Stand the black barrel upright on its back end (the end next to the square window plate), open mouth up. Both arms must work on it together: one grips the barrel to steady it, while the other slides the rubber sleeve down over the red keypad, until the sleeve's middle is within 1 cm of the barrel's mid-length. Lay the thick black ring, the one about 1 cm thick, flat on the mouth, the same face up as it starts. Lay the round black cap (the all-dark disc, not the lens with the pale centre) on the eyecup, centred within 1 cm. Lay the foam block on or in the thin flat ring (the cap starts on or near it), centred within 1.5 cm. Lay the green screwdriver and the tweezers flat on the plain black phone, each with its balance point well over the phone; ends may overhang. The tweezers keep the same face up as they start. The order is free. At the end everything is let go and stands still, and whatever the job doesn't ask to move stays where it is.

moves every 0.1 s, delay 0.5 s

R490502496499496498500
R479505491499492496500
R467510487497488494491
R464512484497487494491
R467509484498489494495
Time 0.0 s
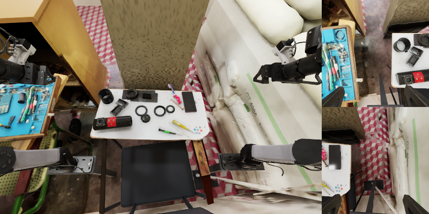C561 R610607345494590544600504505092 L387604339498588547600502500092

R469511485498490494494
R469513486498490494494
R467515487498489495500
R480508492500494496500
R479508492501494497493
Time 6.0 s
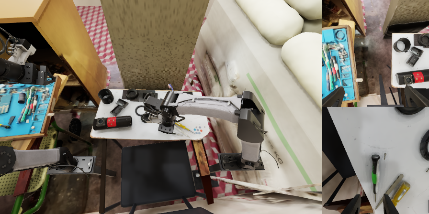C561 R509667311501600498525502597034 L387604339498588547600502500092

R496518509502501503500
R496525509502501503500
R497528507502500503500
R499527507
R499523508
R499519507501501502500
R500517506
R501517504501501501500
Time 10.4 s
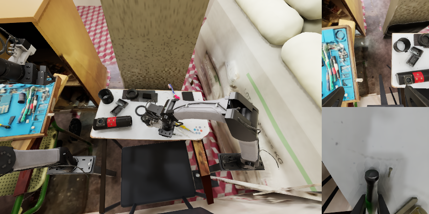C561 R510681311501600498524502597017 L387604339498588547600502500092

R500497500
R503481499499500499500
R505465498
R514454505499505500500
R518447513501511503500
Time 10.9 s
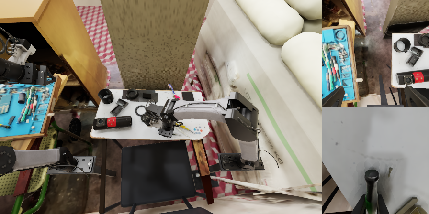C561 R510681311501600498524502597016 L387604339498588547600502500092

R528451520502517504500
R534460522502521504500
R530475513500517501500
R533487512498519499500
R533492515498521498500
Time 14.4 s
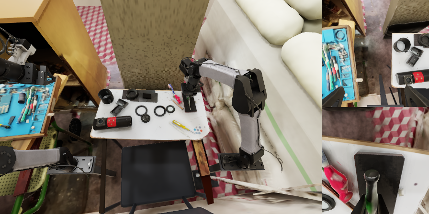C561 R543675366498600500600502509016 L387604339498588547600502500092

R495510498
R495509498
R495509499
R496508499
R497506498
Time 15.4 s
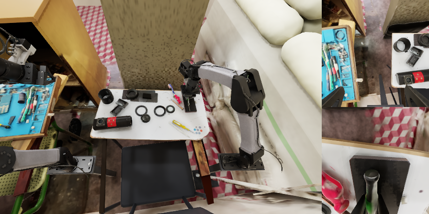C561 R543679366499600499600501509016 L387604339498588547600502500092

R498500499
R498500499499500500514
R499500499499500500512
R500500500499500500507
R502500501
R502500501
hold
R503484498
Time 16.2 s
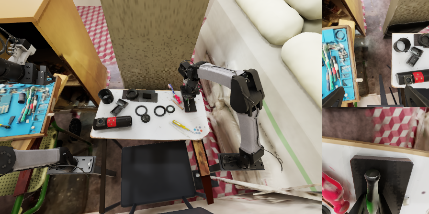C561 R542679365498600499600502510028 L387604339498588547600502500092

R504468495498500499500
R497455484499494499500
R491446473501488500500
R487451461502482501500
R484451455504478503500
R490459461504480503500
R494471460503480502500
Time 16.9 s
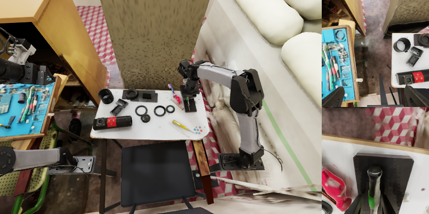C561 R542676365499600498600501510028 L387604339498588547600502500092

R494481459502479501500
R496484464502481501500
R489484465504480503500
R487483466505479505500
R489484470505481505500
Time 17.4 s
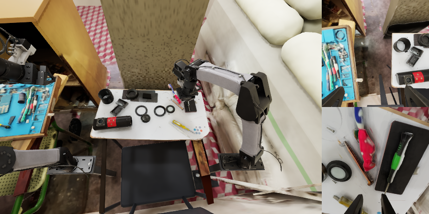C561 R535666349499600498595501533028 L387604339498588547600502500092

R486487469505480506495
R485490471506481507495
R486492471505481507500
R489489482505486507500
R491489487505488507500
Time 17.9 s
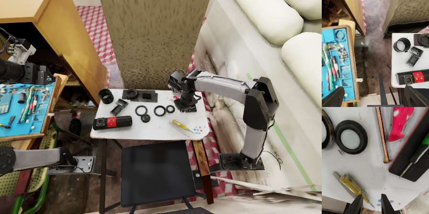C561 R532667334502600495585500552028 L387604339498588547600502500092

R494490489504490506500
R495491487504490505500
R494490487503490505500
R495489490503491505500
R496488493503493505500
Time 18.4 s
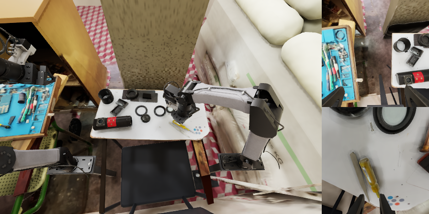C561 R528669323502600496574501567024 L387604339498588547600502500092

R497489493503493505500
R497489492503493505500
R497489492503493505500
R497488494503494506500
R496486497504495506500
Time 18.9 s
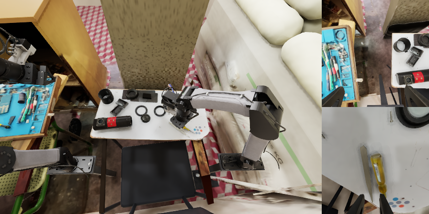C561 R527672318504600495569501572024 L387604339498588547600502500092

R497485499504496506500
R496484500504496506500
R497484501504497506500
R497484501503497506500
R497484501503497506500
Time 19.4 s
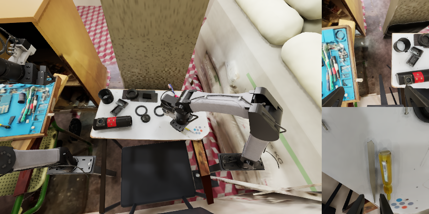C561 R528673315505600495566500575024 L387604339498588547600502500092

R497486501503497505500
R498491500502498503500
R499497500
hold
hold
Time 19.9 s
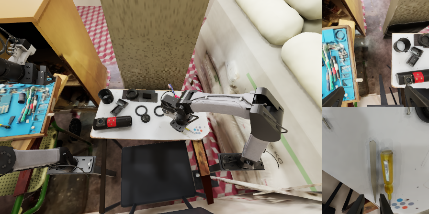C561 R527672315503600496565501576024 L387604339498588547600502500092

hold
R499507502501500501500
R497514503
R497519502
R496520503
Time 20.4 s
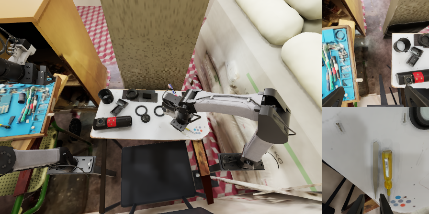C561 R526669315500600498563502577024 L387604339498588547600502500092

R497517503
R498518502
R499519501
R501520500
R502521500498500497500
R502521500498500497500
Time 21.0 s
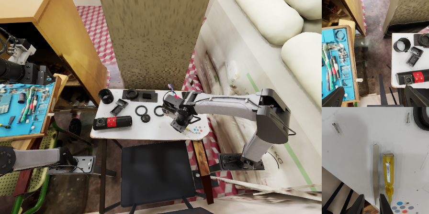C561 R526673315497600499563502578024 L387604339498588547600502500092

R502519500498500497500
R502518500498501497500
R502518500498501497500
R503517499498501497500
R504517498498501496500
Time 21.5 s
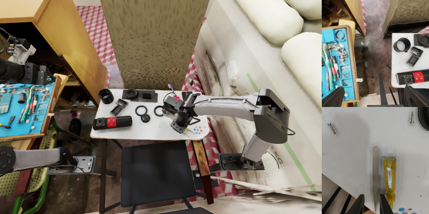C561 R526676315497600499563502578024 L387604339498588547600502500092

R504514499498501496500
R503513499498501497500
R503512499498501497500
R503512499498501497500
R503510499498501497500
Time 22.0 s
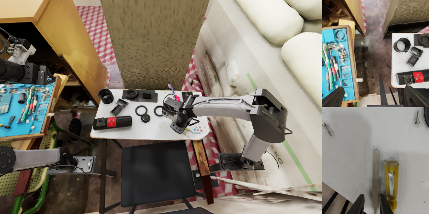C561 R526678315497600500563502578024 L387604339498588547600502500092

R502506500
R501502500
hold
hold
R500500501500501500484
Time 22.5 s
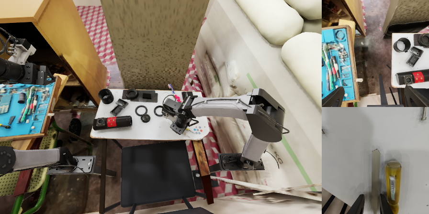C561 R526681315499600498563502578024 L387604339498588547600502500092

R500500500500500500484
R500500500500500500493
hold
hold
hold
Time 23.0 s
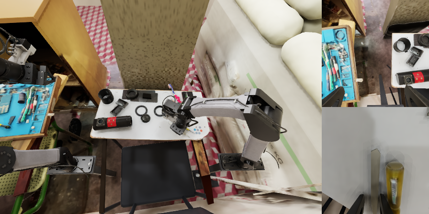C561 R527681315500600498563502578015 L387604339498588547600502500092

hold
R500498500
R503482498499500499500
R505467497499500498500
R511455509499506498500
R514446522499512499500
R518449534501517501500
R522456539501520502500
R521466532501518501500
R520472531501518501500
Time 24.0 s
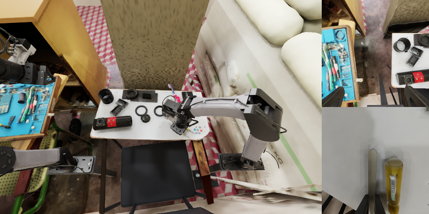C561 R527679314502600497563501578009 L387604339498588547600502500092

R519476533502519502500
R517480531502517502500
R519485533501519501500
R519489535501519500500
R517492531500518500500
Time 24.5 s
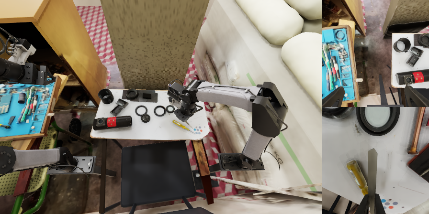C561 R533669329500600497579501562009 L387604339498588547600502500092

R519498532499518499500
R520501533499519500500
R518500533500518500500
R519503533500518500500
R516504532501517500500
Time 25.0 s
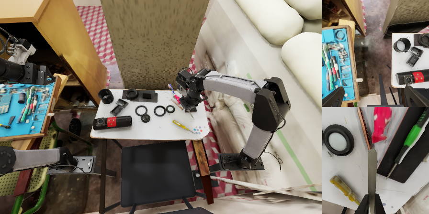C561 R540667344497600500591502542009 L387604339498588547600502500092

R513504530501516500500
R511503526501514501500
R504503518502509501500
R499504512503505501500
R496502509503502502500
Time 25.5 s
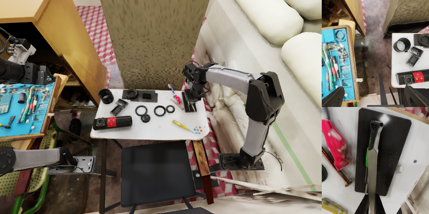C561 R548671356498600499598502521009 L387604339498588547600502500092

R496503507503501501500
R497505504
R498507502
R500510500
R501510499
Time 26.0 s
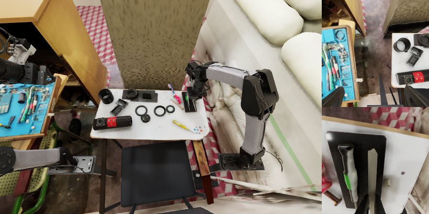C561 R551675361499600498599502511009 L387604339498588547600502500092

R502509499499501499500
R501507499
R501504500
hold
hold
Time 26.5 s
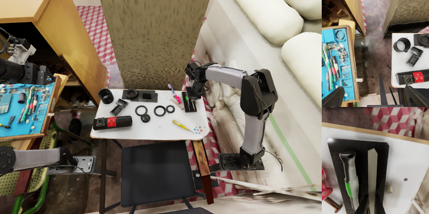C561 R550678361498600500599502511009 L387604339498588547600502500092

hold
R501501499500501500508
R501501499500501500508
R501501499500501499505
R502501499
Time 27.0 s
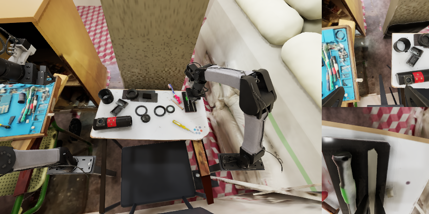C561 R550679361498600499599502511009 L387604339498588547600502500092

R503501499
R503501499
R505487497 L511499508501501499500
R507473494499500498500 L522497517
R512462493501501498500 L532499523502501497495
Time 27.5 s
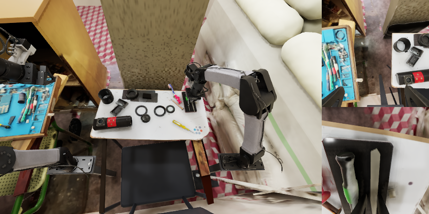C561 R550679361497600499599503510016 L387604339498588547600502500092

R517451492503501498500 L535499526502499496495
R518440496507501500500 L534499526503497496500
R516447498507501500500 L522497520504496497500
R523453495507502499500 L523499519503495498500
R530460490507501498500 L527502517501495498500
R536459486507501497500 L536507518499496498500
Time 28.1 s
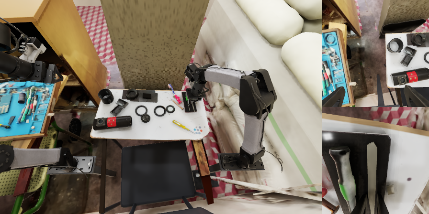C561 R551677359498600496599502510016 L397606343504589545600499494088

R531463489507500498500 L527505516500496499500
R528463495507499498500 L525506513500495500495
R528468497506498497500 L527507511499495500495
R532468497506497497500 L535511511498496500500
R529471496505497497500 L528510511498496500500
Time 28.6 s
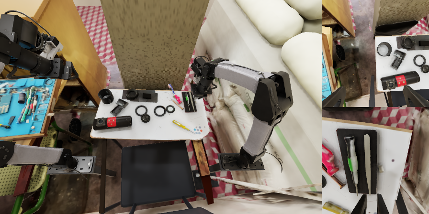C561 R556664357495600503600504507016 L410609348508590543600495493087

R522475495504497497500 L527511509498495500500
R514481494503497496500 L529511507498495500500
R511486494502497496500 L535514506498497500500
R510486495502497497500 L529512506499497500500
R509486495502497497500 L528514506498496500495
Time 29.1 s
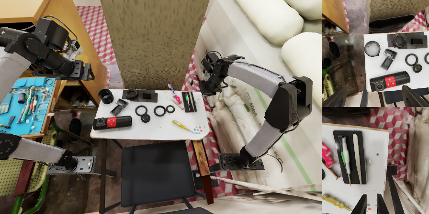C561 R564655358494599510600506505016 L424615350508593536600494492083

R509486495502498497500 L529516505498496500495
R508487496503498497500 L535520504497497500500
R506489498502499498500 L529516504498497500500
R504494499 L528517503498496500500
L530517503498496499500
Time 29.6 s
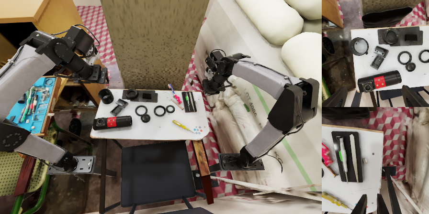C561 R565654358494599510600505507016 L436621350508595530600493493081

L535521501498497500500
R500500503 L529517502499497500500
R499500503 L528519500500497500500
R499500502 L528520498502497500500
R498500502 L532526495502497501500
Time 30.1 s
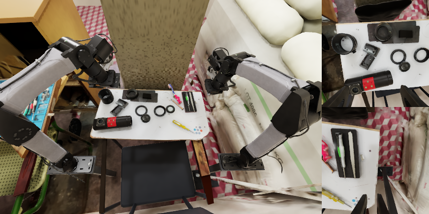C561 R568651356497599512600502509016 L448630349508597524600493494079

R498500502 L524527495501497502500
R498500502 L520532493500497503494
R498500502 L518533491500496504494
R498500502 L522536488500497504500
R498500502 L519532489499497504500
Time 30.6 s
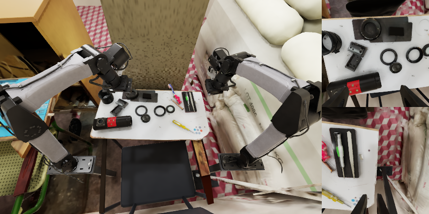C561 R568651356497599512600502509016 L461636347510597523599491493079

R498500502 L518533489499497504500
R499500502 L517533488500496504500
L518536485500497505500
L515533486499498505500
L511530489499497505500
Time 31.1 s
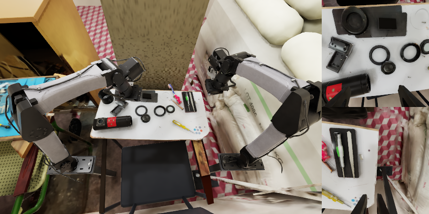C561 R568650356497599512600502509016 L471647341509597520599493492073

L506527492499496505500
L503525491499496505500
L501524491499497506500
L500522492499497506500
L499520493500498506500
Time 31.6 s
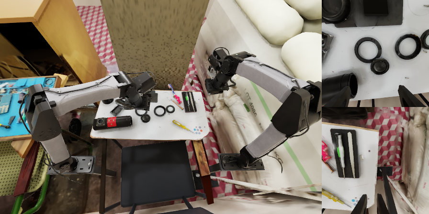C561 R568650356497599512600502509016 L479656336507598519600494492073

L498519494500498506500
L497518494500498506500
L496518495500498506500
L496518494499498506500
L495516495500498506500
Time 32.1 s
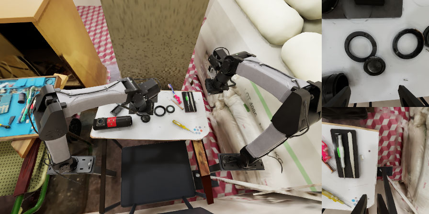C561 R568650356497599512600502509016 L483662333506598517600495494073

L494514496500498506500
L493512497500499505500
L492511498500499505500
L492511498500499505500
L492511498500499505500
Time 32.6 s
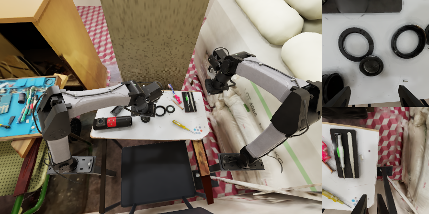C561 R568650356497599512600502509016 L484664332505599517600496495073

L493510499500499505500
L495507499500499504500
L497503499
L498500499
hold
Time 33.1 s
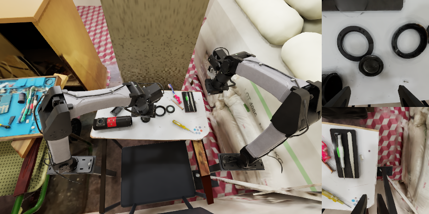C561 R568650356497599512600502509016 L484666331503599517600497495073

hold
hold
L501507505501500499500
L503514510501499497500
L503521512501499497500
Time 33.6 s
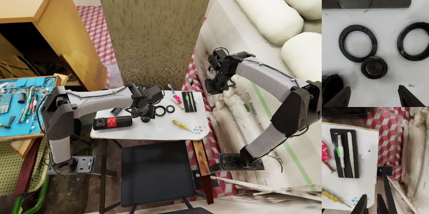C561 R568650356497599512600502509016 L483668331501599517600500496073

L504522513501499497500
L503519512
L503514512
L502511510
L502510508501500499500
L500510507
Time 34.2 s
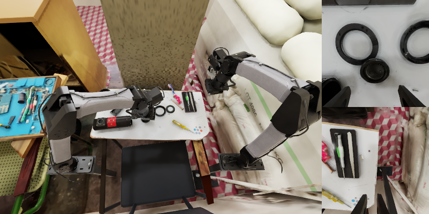C561 R568650356497599512600502509016 L483673331500599517600501496073

L500508506
L500507506500501499500
L500506505
L500506504
L500506503500501500500
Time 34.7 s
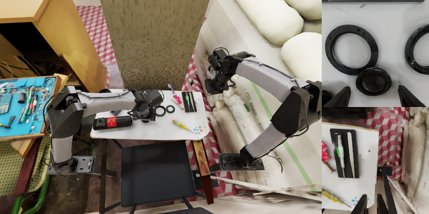C561 R568650356497599512600502509016 L483678333500598517600500497073

L501505503
L501503504
L501502504
L501501505
L502501504
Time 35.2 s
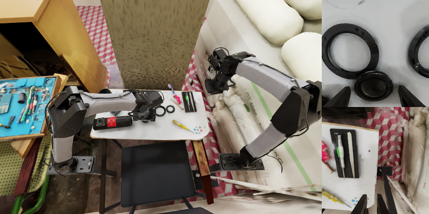C561 R568650356497599512600502509016 L483679333500598517600500497073

L502501504
L501501504
L501501504
L501501503
L500501502
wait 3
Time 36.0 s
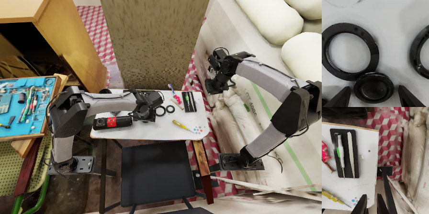C561 R568650356497599512600502509016 L483680333500598517600500496073

L500501501499500500473
L500501501499500500473
L499501500499500501486
L499500499499500501491
L499501499499500501491
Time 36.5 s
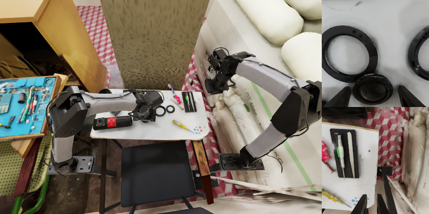C561 R568650356497599512600502509016 L483680333501598518600500495073

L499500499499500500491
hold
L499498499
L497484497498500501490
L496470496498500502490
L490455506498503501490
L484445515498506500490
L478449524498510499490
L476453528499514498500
